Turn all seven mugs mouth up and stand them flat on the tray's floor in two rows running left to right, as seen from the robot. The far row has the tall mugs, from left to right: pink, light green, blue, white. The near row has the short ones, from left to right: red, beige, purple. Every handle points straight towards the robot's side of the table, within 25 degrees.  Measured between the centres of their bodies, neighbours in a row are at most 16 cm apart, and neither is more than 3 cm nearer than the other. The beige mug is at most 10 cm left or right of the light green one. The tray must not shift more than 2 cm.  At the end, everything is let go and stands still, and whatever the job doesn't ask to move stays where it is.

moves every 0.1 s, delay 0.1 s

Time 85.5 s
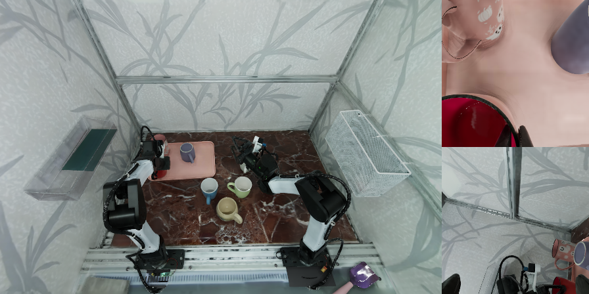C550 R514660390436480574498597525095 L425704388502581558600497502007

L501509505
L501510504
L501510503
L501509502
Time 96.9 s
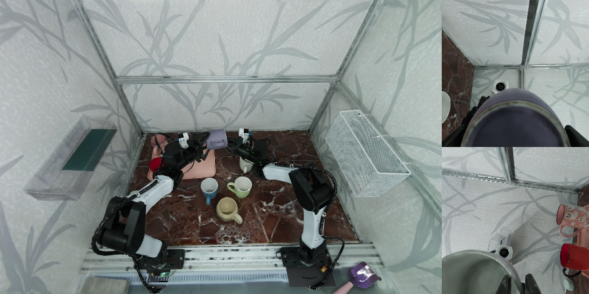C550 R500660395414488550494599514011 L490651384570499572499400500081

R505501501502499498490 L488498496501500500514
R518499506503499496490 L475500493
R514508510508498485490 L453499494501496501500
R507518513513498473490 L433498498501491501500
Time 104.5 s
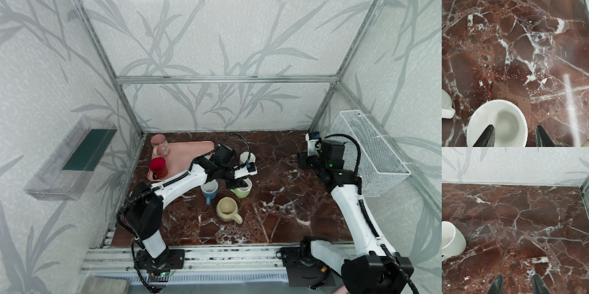C550 R587658371494555583600503506023 L527686346571570504501505400034

R499520486491498497500 L487514495501502511500
R500519487491498497500 L488509499499499507500
R500516488492499498500 L491506498498499505500
R500510491494499499500 L492505497497499504500
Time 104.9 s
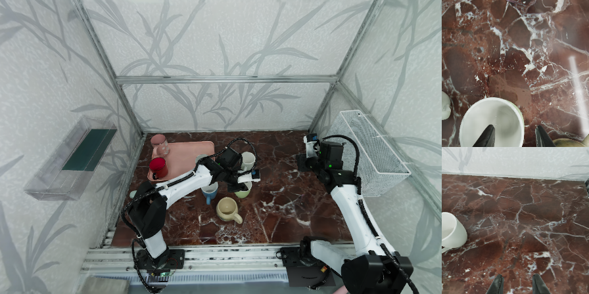C550 R586662369492560580600502508023 L526689345564577505496510401034

R500506494497500499500 L494504498497499503500
R500503496 L496502498
L499501499
hold
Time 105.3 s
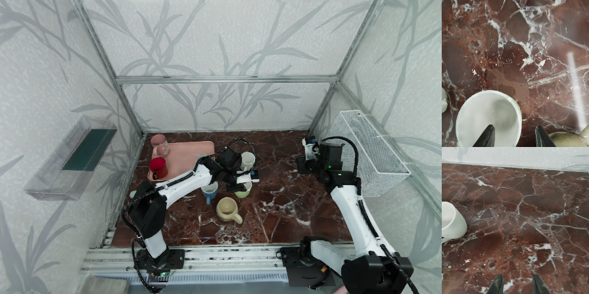C550 R586664368492563577600502509023 L524690344562578504496508400034

R501498502
R501499502
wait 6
L505508499498502499500
L509516499497504498500
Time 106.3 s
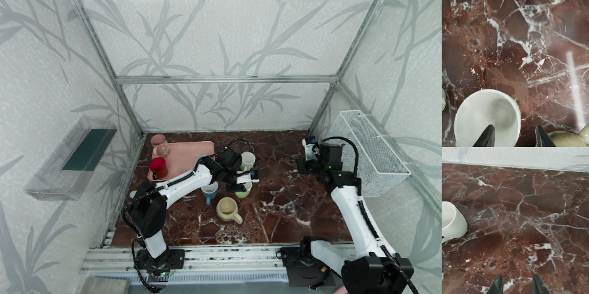C550 R586663368492563578600502509023 L524690344562579504496508400034

L511527498495506499500
L511534497494507500500
L506533496494506502500
L503530496496505503500
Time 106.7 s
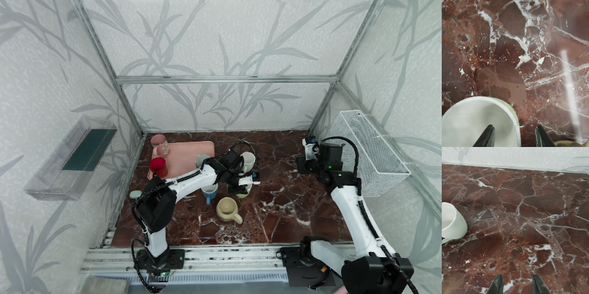C550 R586663368492562578600501509023 L526699344560580497494502400034

L501517497498504502500
L501507497499504500500
L501501497500504499500
L501499497500503499500
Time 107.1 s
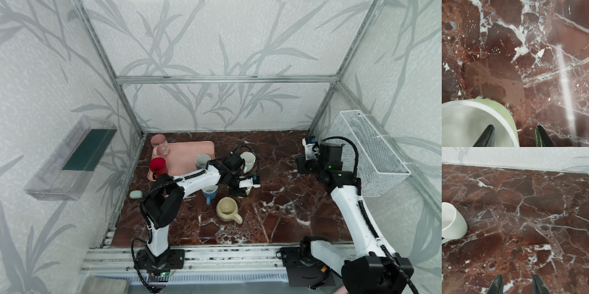C550 R586663368492562578600501509023 L526705344557582494492498400034

L501499497500503499500
L501499497500503499500
L501499497
L500500497
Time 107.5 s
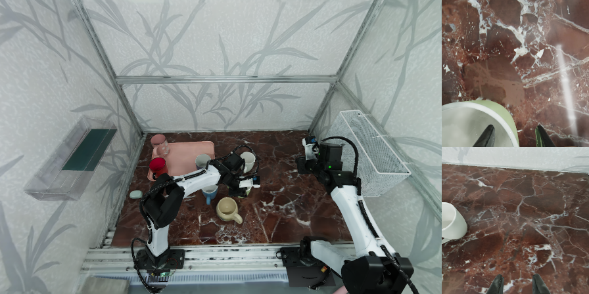C550 R586663368492562578600501509023 L527705344557582493490499400034

L500500498499501499466
L500501499500500500466
L499502499500500500486
L499503499500500500491
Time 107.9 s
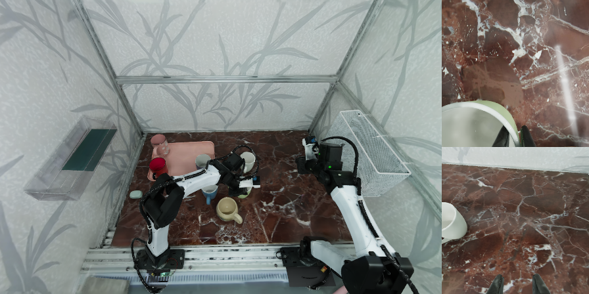C550 R586663368492562578600501509023 L527705344558581493489499401010

L503486503502500498491
L507470506505500495491
L506448506505500495491
L507427507505500494491
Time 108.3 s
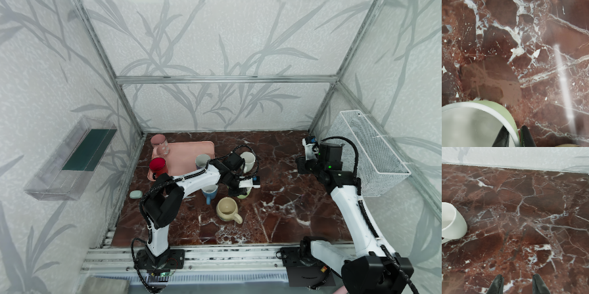C550 R586663368492562578600501509023 L526704343557582492489498401010

L501415512506496494491
L491415515506493494491
L469429528504483495491
L451439541504475495491
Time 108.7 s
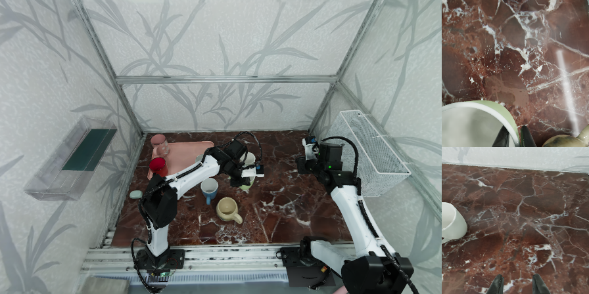C550 R586663368492562578600501509023 L527684349560580497493501400010

L441445553504468495491
L439445559506466495491
L442443560508465494491
L444441559510465494491
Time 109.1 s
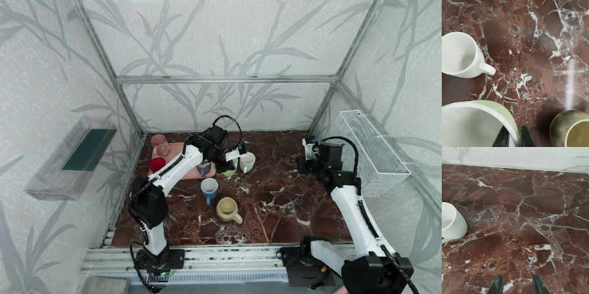C550 R586663368492562578600501509023 L510676363558580512522498402010

L443440558511465494491
L442440559511465494491
L440450561511464494491
L439465564510463495491
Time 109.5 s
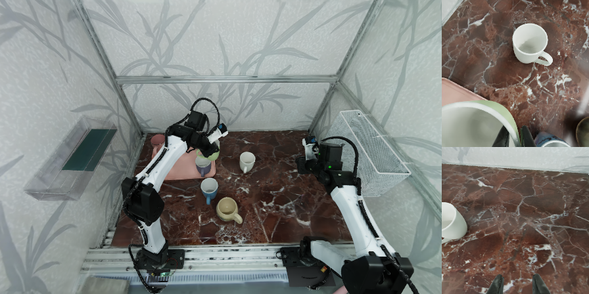C550 R586663368492562578600501509023 L492664381553577535554501416010

L439488566507462496491
L439499571507461496491
L438500572509461496491
L436493573511460496491
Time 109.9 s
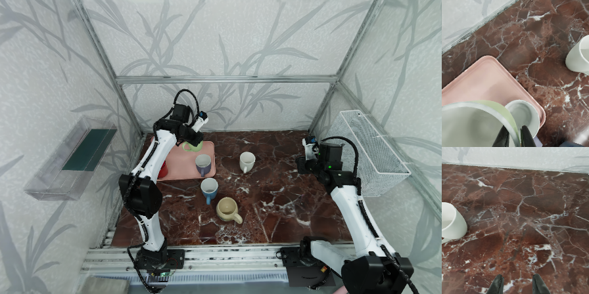C550 R586663368492562578600501509023 L474667397538578549580498440010

L435485573513460497491
L434482573513460498491
L438481566513462499491
L442484557511465499491
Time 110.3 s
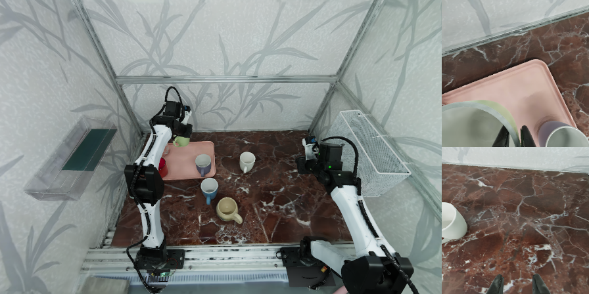C550 R586663368492562578600501509023 L456673417520578560596497472010

L459483535509474500491
L475480519508483500491
L487477507507490501491
L491474507508493502491
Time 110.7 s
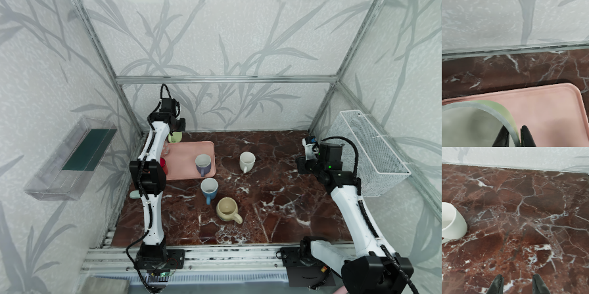C550 R586663368492562578600501509023 L446675427507577563600496493010

L492473509510494502491
L492476509510495502491
L493479508508496502491
L496481507507497501491
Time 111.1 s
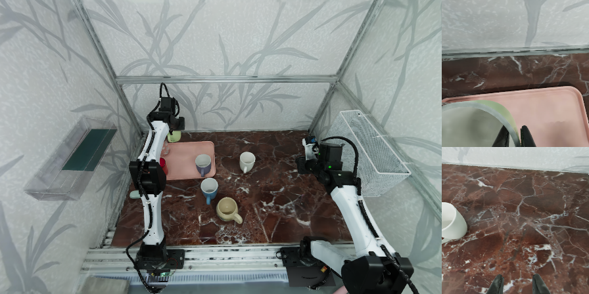C550 R586663368492562578600501509023 L444673428504576565600497497010

L498484504506498501491
L499487503505499500491
L499490501
L500493498
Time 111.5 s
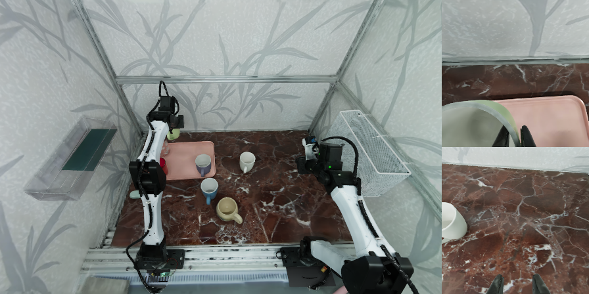C550 R586663368492562578600501509023 L443671430502573568600498499010

L501495497
L501495496
L501496497
L501497498
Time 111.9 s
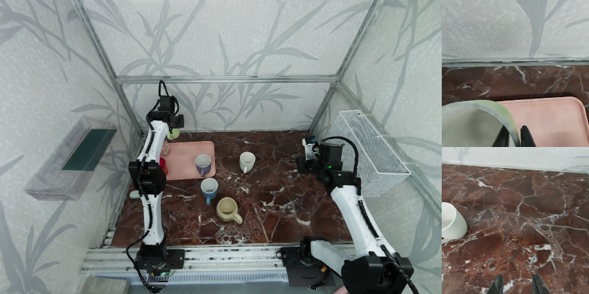C550 R586663368492562578600501509023 L443670429502572569600498499010

hold
L501503500
L501503500
L501503500
L501502500
L501502500
L500502500
L500502500
L500502500
L501502500
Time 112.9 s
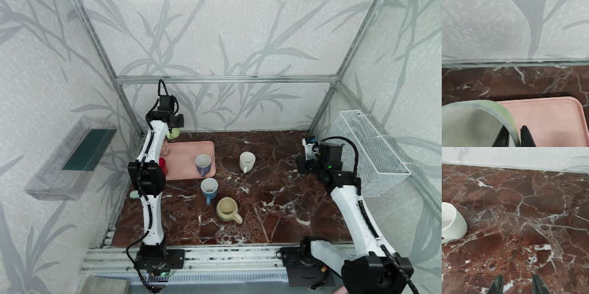C550 R586663368492562578600501509023 L443669429503572569600498499010

L499510499499500501491
L497519498
L497530498497500501491
L498532500497500501491
L499530504499500501491
